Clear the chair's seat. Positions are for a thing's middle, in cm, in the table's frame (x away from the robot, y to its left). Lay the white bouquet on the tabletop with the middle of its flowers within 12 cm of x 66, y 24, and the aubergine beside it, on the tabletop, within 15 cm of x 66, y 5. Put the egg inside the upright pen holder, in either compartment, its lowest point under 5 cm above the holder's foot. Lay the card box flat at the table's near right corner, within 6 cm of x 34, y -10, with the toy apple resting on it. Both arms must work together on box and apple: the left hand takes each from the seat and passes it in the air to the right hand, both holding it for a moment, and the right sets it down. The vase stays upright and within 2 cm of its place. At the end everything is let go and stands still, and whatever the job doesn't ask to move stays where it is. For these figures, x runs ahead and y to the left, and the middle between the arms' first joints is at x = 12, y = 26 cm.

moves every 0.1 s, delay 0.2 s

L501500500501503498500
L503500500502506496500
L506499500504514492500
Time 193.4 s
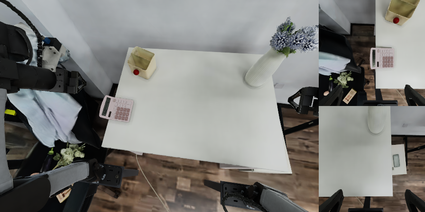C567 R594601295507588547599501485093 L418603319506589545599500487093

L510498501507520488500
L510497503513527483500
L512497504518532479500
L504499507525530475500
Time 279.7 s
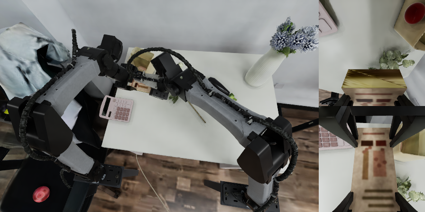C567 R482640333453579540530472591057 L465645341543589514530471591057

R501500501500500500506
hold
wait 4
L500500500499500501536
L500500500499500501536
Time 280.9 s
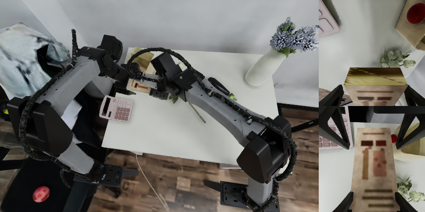C567 R482640333453579540530472591057 L465645341543589513530472591092

L497493502
L494488500
L487479496
L481471493
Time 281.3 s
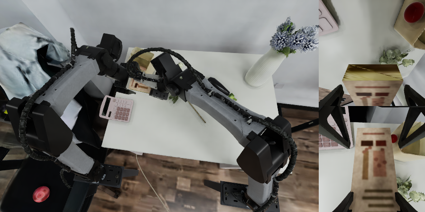C567 R482640333453579540530472591057 L465642341543589514530472591092

L467473486497495499500
L456478479494491497500
R506500497498498500500 L443490464488484494500
R512502495495497499500 L437502453483479492500
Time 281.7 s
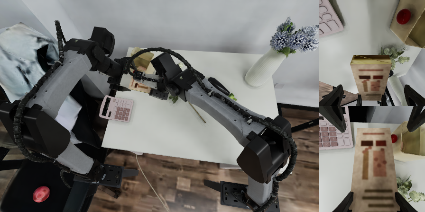C567 R482640333453579540530472591057 L457634340543589516526471592092

R529506489489494501500 L437514443479475490500
R544507484484491502500 L441517441478473487500
R561507476477490507500 L446522441479472485500
R569504466472488512500 L450525442480471483500
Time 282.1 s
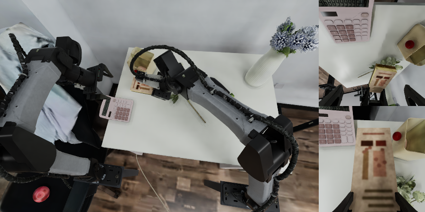C567 R488643333451582531527480594057 L434634327545588515498485599092

R568500457468490520500 L453530445481471482500
R563498452467492526500 L455533449483472481500
R556501448464497530500 L454537454486475481500
R551503447463501533500 L454541457488477480500
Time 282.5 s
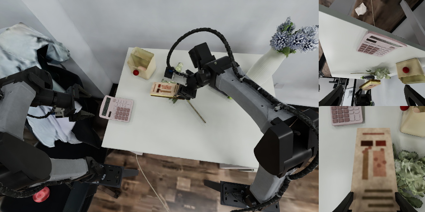C567 R513646328440579507525510596057 L414643310553583517461506592092

R546504449462507534500 L455546457492481480500
R544507452462512534500 L457548456495483480500
R544510455462518532500 L459548454500486482500
R546512457462523531500 L459548453504488484500
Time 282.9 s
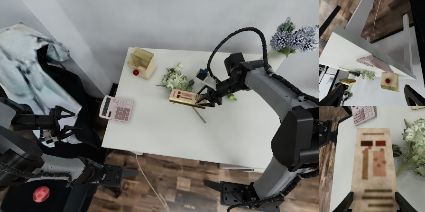C567 R532650318419559492526547585057 L395656297561575525439524576092

R552505457469527527500 L462549450508490488500
R557498459476530523500 L462548448512491492500
R560490457491529513500 L460547447514492499500
R560483456503528504500 L461546446515492503500
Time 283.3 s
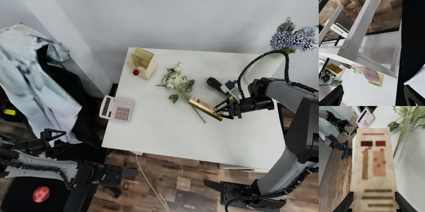C567 R552657307407536502531576558057 L379672282564564542429529564092

R555480454515523491500 L461543445515494510500
R551485455520519480500 L461541445514494513500
R545498454519515471500 L459539445512496518500
R541508454516514466500 L459538445510498521500
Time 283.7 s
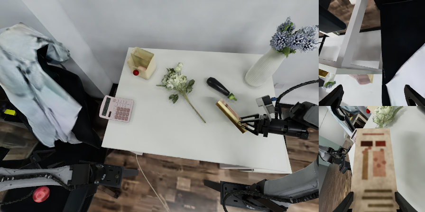C567 R576652293418541541557563553057 L359687261548564560417509556092

R537515457511513463500 L460536445507500525500
R535519460507512463500 L460536446505502527500
R531522465503511466500 L460537446502504530500
R528525467500511470500 L460539445500506532500
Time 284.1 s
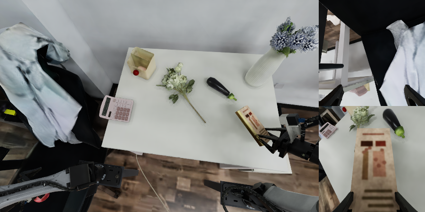C567 R589654283445558560583529548057 L344696244527571565416484552092

R518531474498507479500 L461540446498508533500
R511536480497505486500 L460541445496510535500
R502539488497502494500 L460543448493512535500
R497539492497500498500 L461545451491513535500
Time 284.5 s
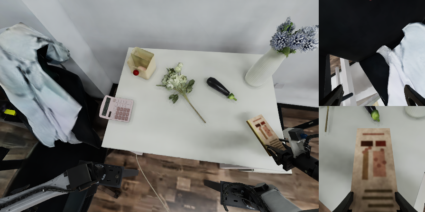C567 R599661275471569566592502538057 L328706224503580561430459558092

R494532495 L465546463491513531500
R494525495 L469546473491512527500
R493515496 L479542489495509519500
R491510495 L486536499497506512500
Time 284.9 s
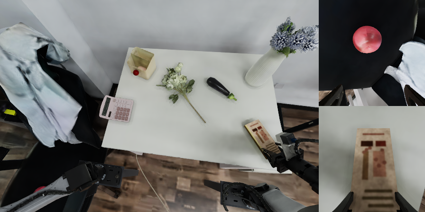C567 R600670274474571565593499537057 L315718209483584552453447570092

R489507494498500503500 L493526504500504507500
R486507493498500505500 L497518506501502504500
R485507493498500506500 L499513506502501502500
R485506493497500506500 L502512506503501501500
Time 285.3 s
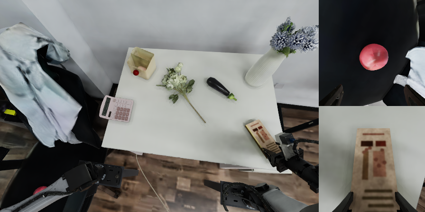C567 R601671275476571566593496538057 L311724207477584549461446575092

R487505494498500505500 L504512507503501500500
R491502495498500504500 L504512508504501500500
R494501497 L505512507503500499500
R497500499 L504508505
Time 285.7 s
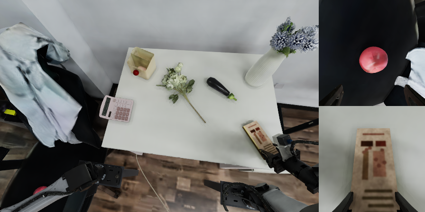C567 R598673273473571565593500538057 L311725207476584549463445575092

L502503503
hold
hold
L502499501
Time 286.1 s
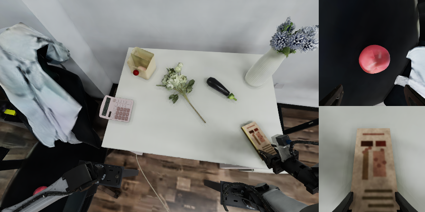C567 R598673273472571565593502538057 L311727208476583551463444574092

L502499501
hold
hold
L500498499
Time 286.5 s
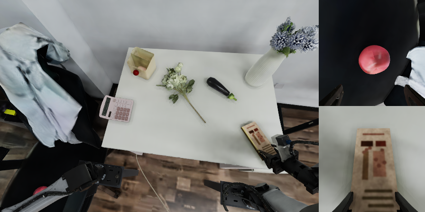C567 R598673273472571565593502538057 L312727209476583551462444574092

L499497499
L499498499
R501500500500500500528 L498501501500501500500
R501500500500500500528 L496505503500502500500
R502497497500500500517 L493514509500504500500
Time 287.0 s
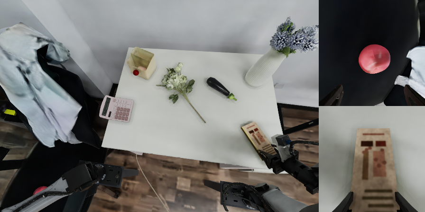C567 R598673273473571565593502538076 L312727209477583551462444574092

R503495495 L491524514500506500500
R506488489 L494534519501505499500
R509482486 L498538523501504498500
R511476482 L499535520
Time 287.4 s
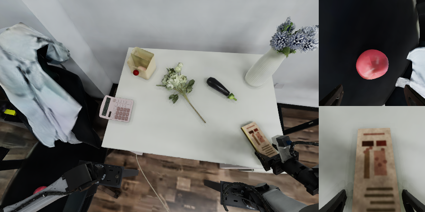C567 R598672271472571564593503536085 L308731212477583551466444576092

R508473478501497499500 L494530514
R502477480500496500500 L491524508
R497481483500495501500 L490521506
R493489490499495501500 L493518505
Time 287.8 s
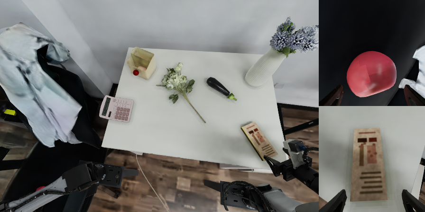C567 R603664265476571566594500534085 L308741219481583553467444576092

R495494494499496501500 L495516504
R497496496499497501500 L497512502500499501495
R499497497 L498509500500499501495
R501498498 L498507499500499501492
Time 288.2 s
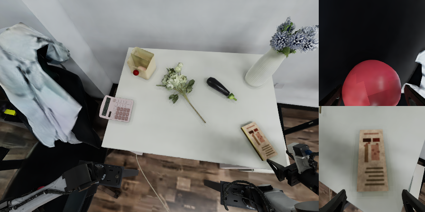C567 R602663264473570566593501537085 L307743221481583553467444576091

R501498498 L498507499500499501492
R501499498 L499507499500499500492
L499507499500499500492
L500506500500500500495
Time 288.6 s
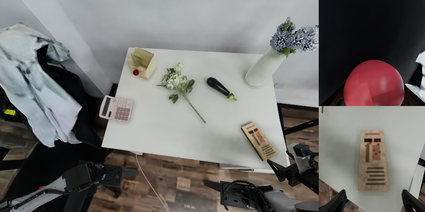C567 R602662264473571565593501538085 L307744220480583552467444576082

L502506500500500499495
L502505500500500499506
L503504500
L504504500
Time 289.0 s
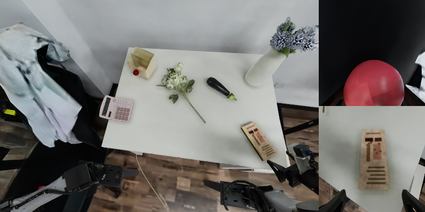C567 R602662263472571565593502538085 L306744220479582553467443575082

L504504499
L504504499
L503503499
L503503499
L503503499
L503502499
L502502499
L502502500
L502502500
L502502500
L502502500
L502502500
L502502500
L502502500
L502502500
L502494500
L501486500
L501468500
L500449500
L501433506499500497500
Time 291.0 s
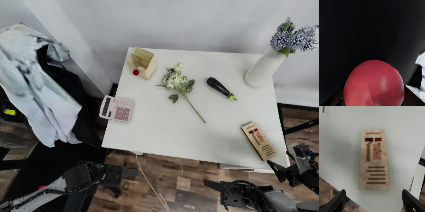C567 R602662263472571565593502538085 L309744221481582553466444575082

L495418510500500496500
L497408524499499492500
L503404538499498487500
L520409550499497480500
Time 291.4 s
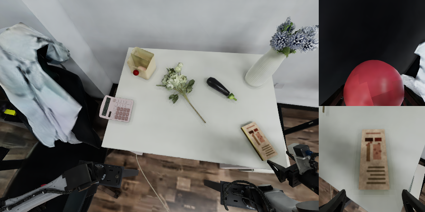C567 R602662263472571565593502538085 L315732224490585552461449576082

L530415554499497477500
L539421552497496476500
L545422550495496476500
L547421548493497478500
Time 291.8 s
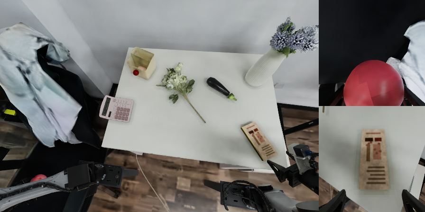C567 R602662263472571565593502538085 L324712241512587548452462579082

L547420548492498480500
L549421548490499483500
L553423548490500484500
R502498502499499503500 L556425548489501487500
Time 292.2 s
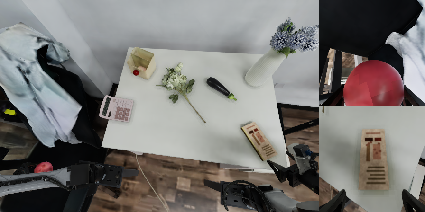C567 R602662263472571565593502538085 L342693258534586537449484585082

R503496503499498506500 L557427547489502489500
R505493509497497515500 L559429547490504493500
R503491514496496523500 L560431548491505496500
R501488528495497534500 L563433548494507500500
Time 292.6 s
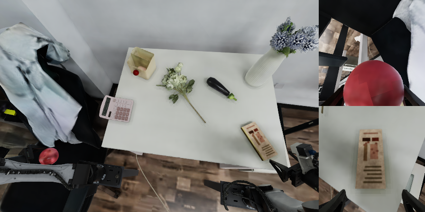C567 R605661264469570564592505538085 L357678271544587524456497590082

R499485538495500542500 L565436547496508502500
R490480551493504547500 L567440545500511504500
R483476557490509549500 L569444544502512505500
R471470558485510547500 L572449542506515505500
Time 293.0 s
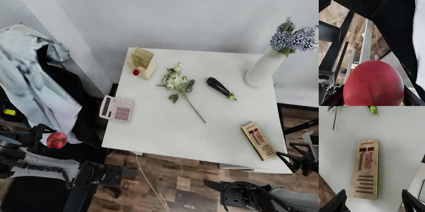C567 R609660275445559559583536542085 L375662287543590510473502596082

R466467557480511544500 L574451541509517504500
R458466548474509538500 L576455537512519503500
R454468541470506532500 L576457535514521502500
R450471530465503524500 L577459534516523501500
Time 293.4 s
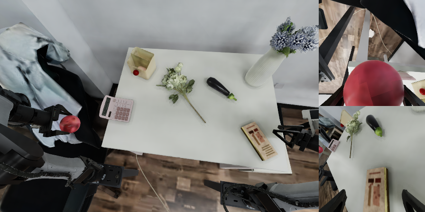C567 R601653294428543554565569531085 L396651301537593503500496600082

R450472522463501516500 L576460534518525501500
R450473514462500507500 L577462534520526500500
R452475508462500500500 L578464533521527499500
R455479502462502494505 L580468531522528497500
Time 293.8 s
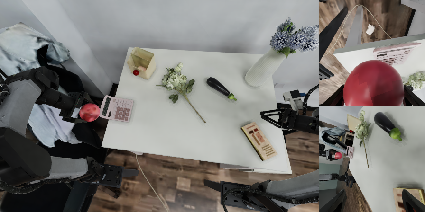C567 R585646304419545537551586508085 L420645311534594500534488593082

R458483500462504490505 L581470530522528496500
R463485500465509487500 L583477528522528495500
R466485501468512484500 L584481527522528494500
R469485505472517485500 L585484526524527494500
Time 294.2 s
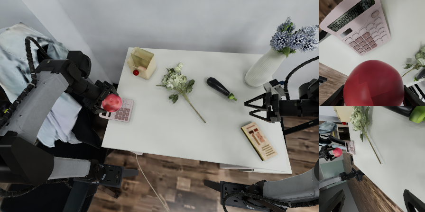C567 R570639307422560518557580481089 L446641318534594501564476573082

R472484511477521486500 L586484526527526493500
R472484519480525491500 L588484526530525492500
R470485525481527496500 L589484526531524491500
R467486532482528503500 L590482527534522489500
